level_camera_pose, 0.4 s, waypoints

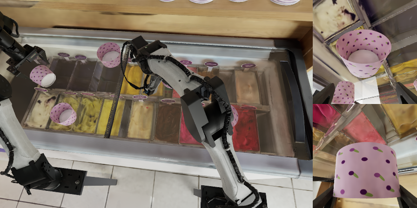R 28 634 421, 41 82 39, -69 0 73, 88. L -526 608 436, 14 99 -9, 55 0 84, 93. Camera 730, -5 91 41, 100 5 0
R507659355541582539431500573088 L368652359514599491555500584093

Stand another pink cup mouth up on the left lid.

R507654355541582539432499573086 L368652359514599491555500583094
